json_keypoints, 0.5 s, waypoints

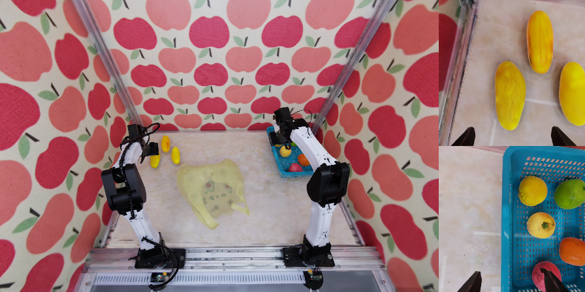R 495 -247 195, 47 -12 -88, 7 -98 18, 59. L 484 435 134, 54 9 -84, 16 -99 0, 74. Camera -115 58 891, 64 0 -77, -1 -100 -1
{"right": {"points": [438.4, -232.2, 300.2, 491.6, -208.3, 188.1, 497.5, -285.8, 202.3]}, "left": {"points": [419.2, 424.0, 234.3, 491.1, 388.3, 133.5, 476.3, 480.9, 133.7]}}

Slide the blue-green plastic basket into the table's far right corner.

{"done": true}
